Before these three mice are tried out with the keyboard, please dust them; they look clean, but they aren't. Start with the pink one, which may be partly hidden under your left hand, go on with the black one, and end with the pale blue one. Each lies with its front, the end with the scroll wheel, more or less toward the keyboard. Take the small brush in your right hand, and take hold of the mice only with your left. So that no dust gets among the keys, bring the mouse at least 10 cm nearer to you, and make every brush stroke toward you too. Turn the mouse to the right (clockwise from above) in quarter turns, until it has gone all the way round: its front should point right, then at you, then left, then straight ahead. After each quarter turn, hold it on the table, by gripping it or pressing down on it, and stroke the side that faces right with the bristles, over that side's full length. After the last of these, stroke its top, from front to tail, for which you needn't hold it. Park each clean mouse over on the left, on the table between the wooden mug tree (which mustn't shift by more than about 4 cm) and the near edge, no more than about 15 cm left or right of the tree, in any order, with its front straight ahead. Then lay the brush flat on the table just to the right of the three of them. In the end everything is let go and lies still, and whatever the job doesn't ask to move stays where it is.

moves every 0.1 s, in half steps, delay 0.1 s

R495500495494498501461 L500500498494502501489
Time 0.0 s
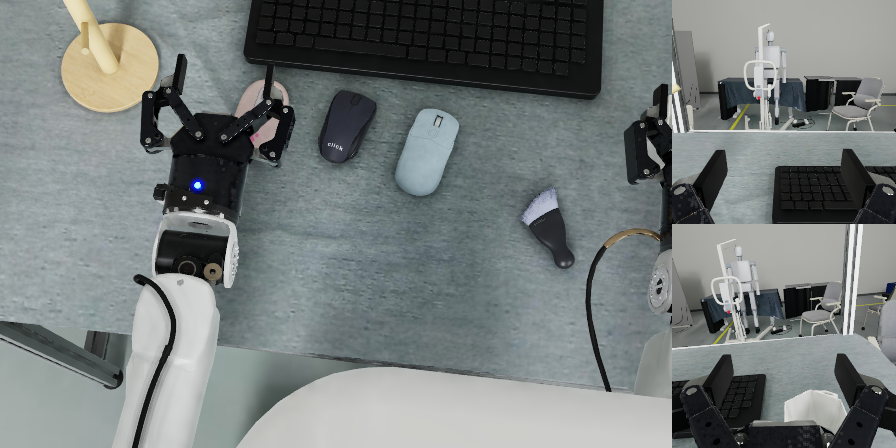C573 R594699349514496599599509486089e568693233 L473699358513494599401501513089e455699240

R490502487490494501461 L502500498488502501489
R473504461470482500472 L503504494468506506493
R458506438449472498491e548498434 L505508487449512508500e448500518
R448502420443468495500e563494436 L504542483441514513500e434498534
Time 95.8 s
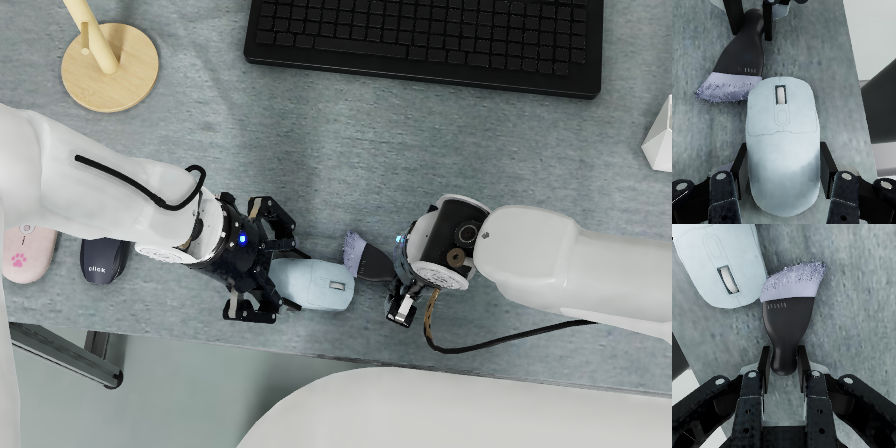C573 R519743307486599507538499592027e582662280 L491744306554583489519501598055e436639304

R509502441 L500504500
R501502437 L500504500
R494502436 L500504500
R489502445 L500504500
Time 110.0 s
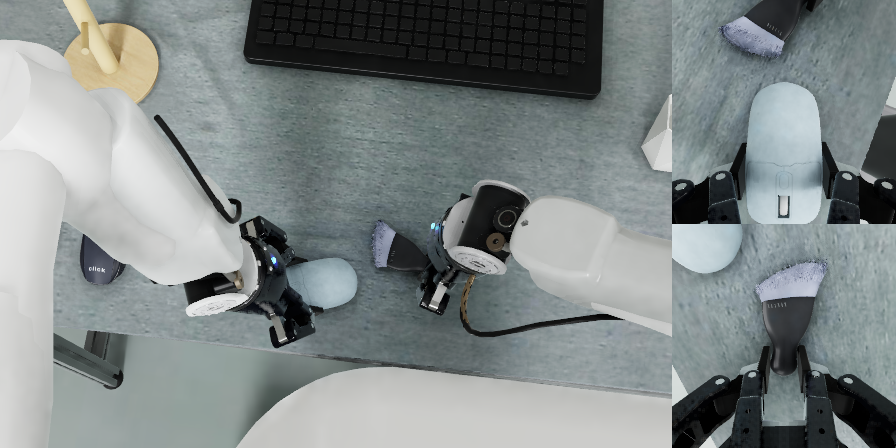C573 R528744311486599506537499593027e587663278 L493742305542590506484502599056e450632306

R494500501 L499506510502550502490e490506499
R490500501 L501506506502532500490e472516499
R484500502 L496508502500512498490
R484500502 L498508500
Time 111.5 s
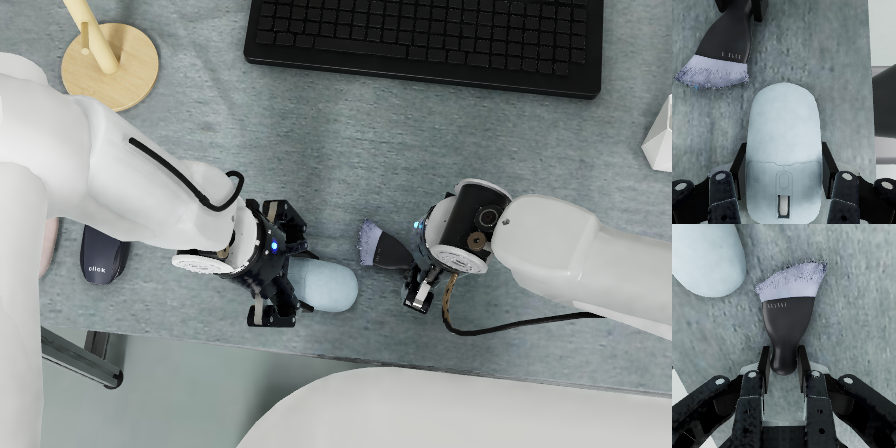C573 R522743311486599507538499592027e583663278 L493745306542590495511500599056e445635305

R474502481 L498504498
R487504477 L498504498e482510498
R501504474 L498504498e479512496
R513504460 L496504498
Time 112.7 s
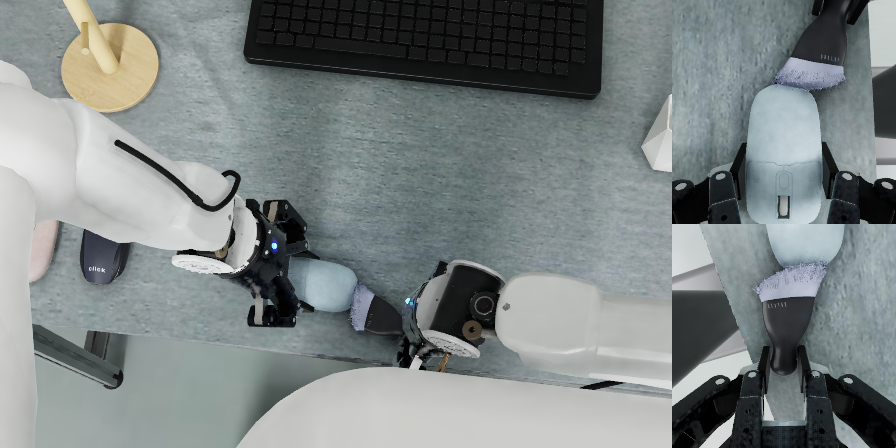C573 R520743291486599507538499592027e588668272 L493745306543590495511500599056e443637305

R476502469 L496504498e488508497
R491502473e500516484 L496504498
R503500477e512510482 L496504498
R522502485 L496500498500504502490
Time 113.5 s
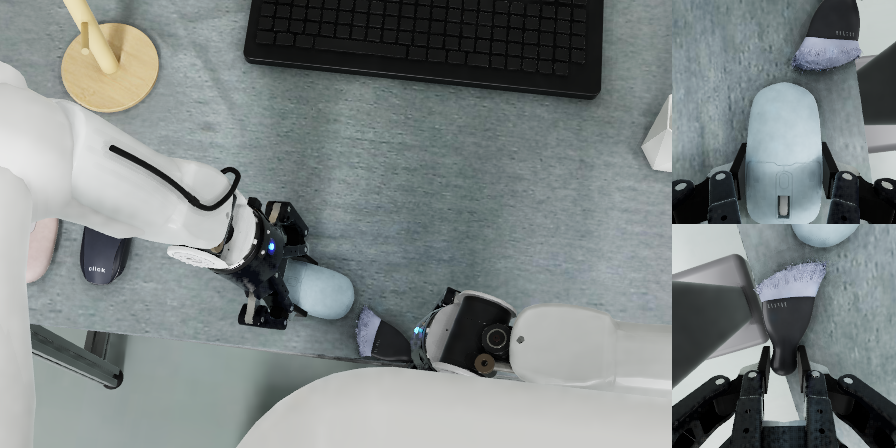C573 R524744285486599506538499593027e592669269 L492743305540590485532501595056e444636305

R508500515 L503492510502572500490e534500502
R503500522 L505496505502574500490e538510499
R501500522 L506498503500570498490
R501500522 L506498501500574500490
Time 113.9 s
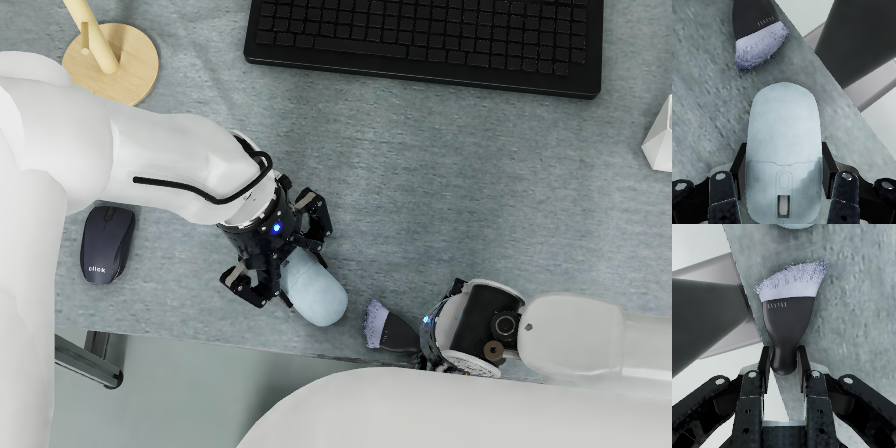C573 R525744288486599506538500593027e593668269 L492742306529591469572500570056e451635305

R501500522 L504500502500574500490
R501498524 L504498502500574500490
R501498522 L504500502502574500490e539516489
R501500522 L506502499500564500490e525520491
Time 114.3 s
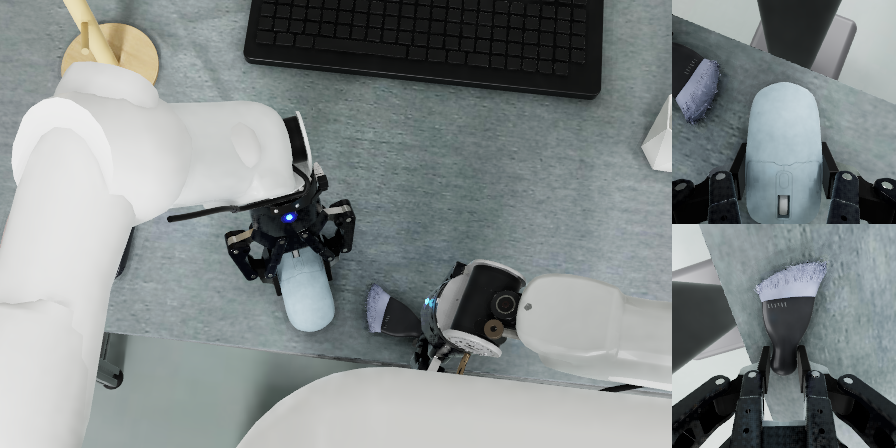C573 R526744293486599506538500593027e592667271 L491742306508591459598501521056e463637304

R501500522 L508504497498552498490
R501498524 L508504497500532500490
R501498524 L504504500500512500490
R501500522 L502504500e482516500
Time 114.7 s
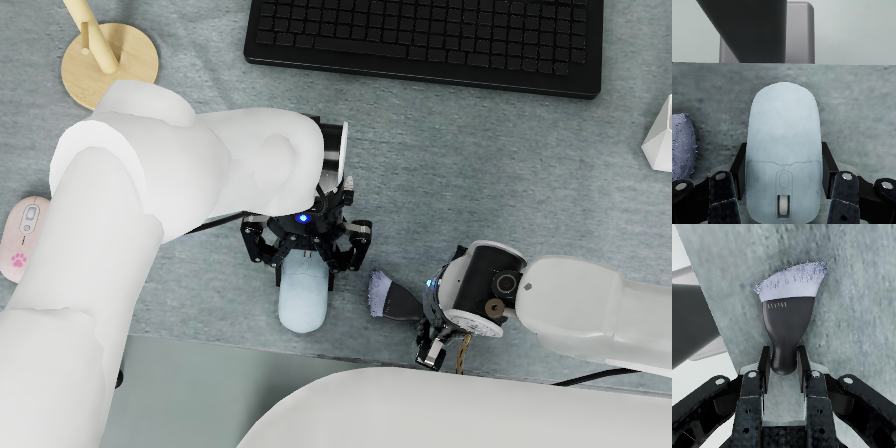C573 R526744297486599506538500593027e591666272 L492743306495591458599500490056e467640302

R501500522 L502506500e478518501
R501500522 L504502498
R501500522
R501500522 L500486500500500500516
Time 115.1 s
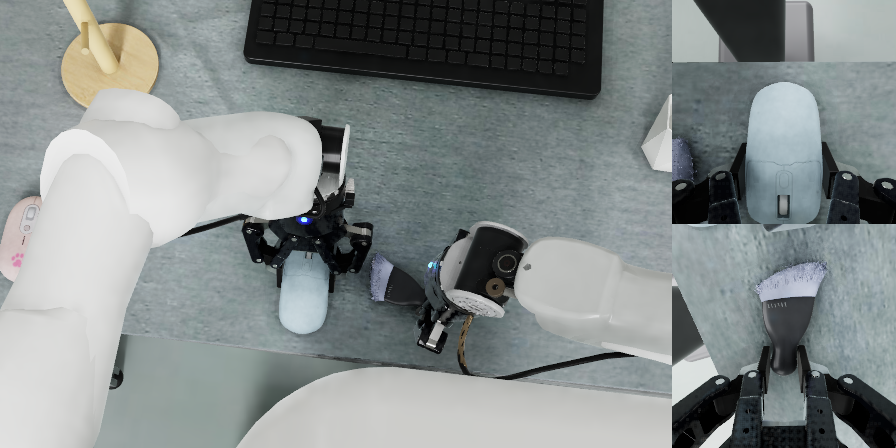C573 R527744302486599506538500593027e590665274 L492744306495591458599500489056e465642302

R501498522 L502476500500500500516
R501498522 L503452506500498500514
R499500522 L503434506
R499500522 L501448508504480500500e461452515
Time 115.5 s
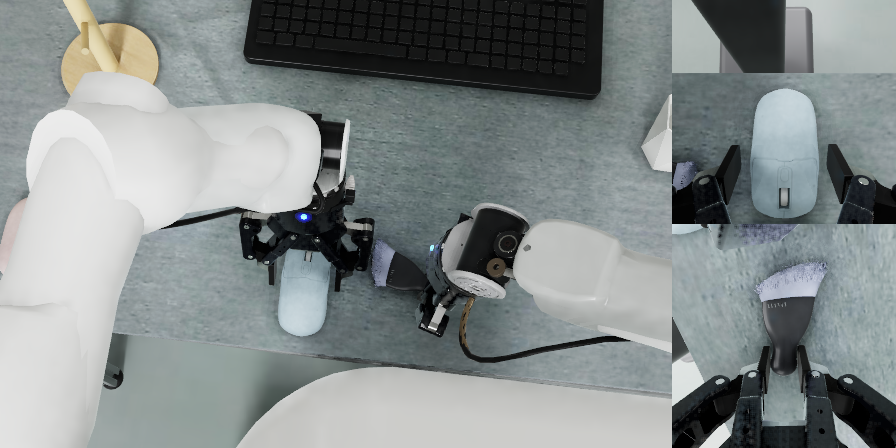C573 R527744306486599506538500593027e589664275 L492738305495590457599501489071e463638303

R501498522 L499472506508460497500e447472512
R501498522e492504501 L494488499506442497471
R501500522e490504501 L492492501508432499471
R500502518 L490496499508426499481
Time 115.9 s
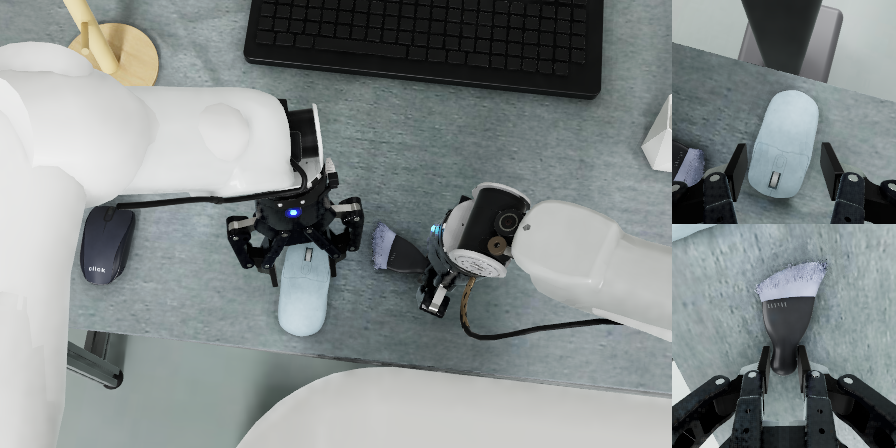C573 R528744312486599506538499593027e587664276 L491734306511593465596499529045e451632305

R500502520 L489498495506426499500e431492498
R501498522 L489498495506426501500e447486496
R500500520 L486496500507428505500
R496500517 L488500499506428503500
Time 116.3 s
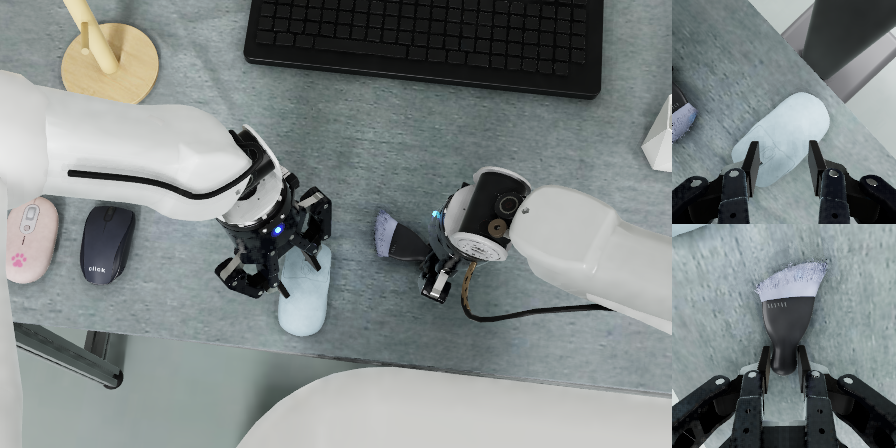C573 R528744316486599506538499593027e585663278 L490734306526595481566497575042e438632305

R493500511 L490506497506426503500
R481498506 L489514493503430506500
R468498504 L491520493501436506500
R460500503 L497514494500460502500
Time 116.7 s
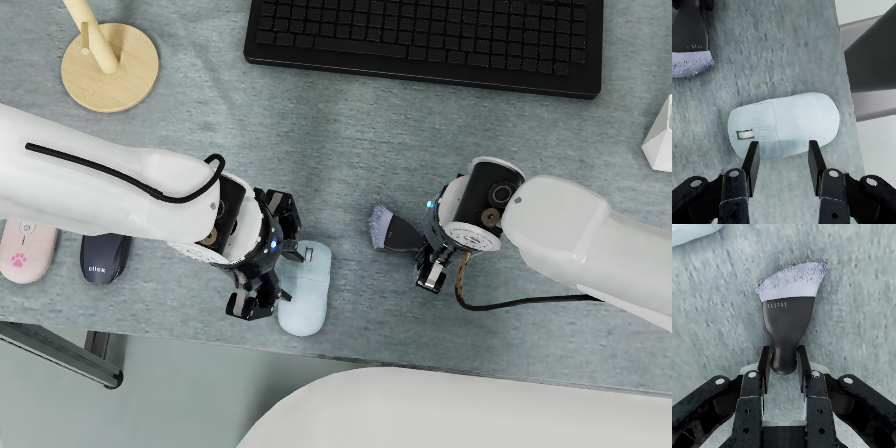C573 R525744317486599506538499593027e582663279 L487736306527596500519495598042e430635303

R458500505 L499508494500482500500
R466500504 L500504500500492500500
R474498503 L500506498
R486500502 L500504500
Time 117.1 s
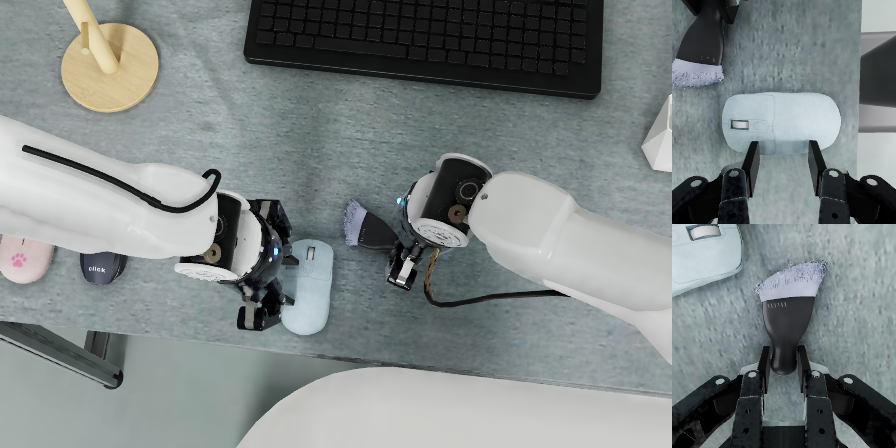C573 R518744318486599506538499593027e576664280 L487738305527596501511495599043e429638302

R494500501 L500502500
L502502500
L502504502
L504502502
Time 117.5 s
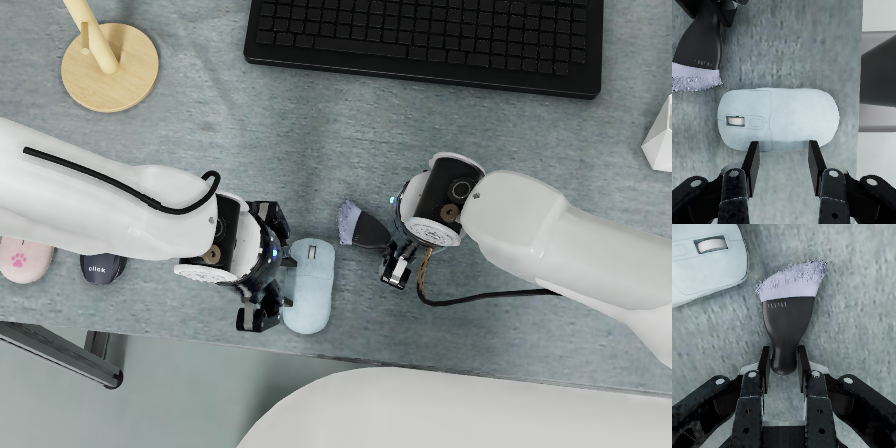C573 R518744318486599506537499593027e575664280 L487738306526596502511495599043e429638302

L504502498
L504500498
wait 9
L500502500
L500504500
L500504500
